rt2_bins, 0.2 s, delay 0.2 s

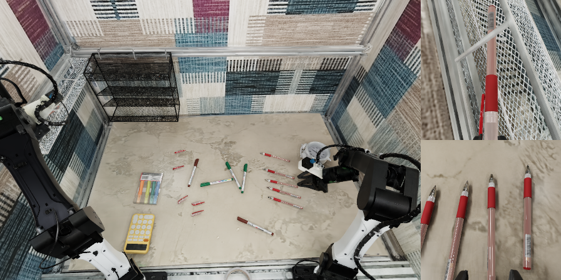R 326 -306 63, 21 71 -67, 96 -29 0, 31. L 343 554 409, 61 45 -65, -30 -62 -72, 12. Camera -113 56 880, 63 -1 -78, -3 -100 -1

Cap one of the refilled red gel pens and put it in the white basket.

0 128 128 128 128 128 128 169 128 128 128 128 128 128 255
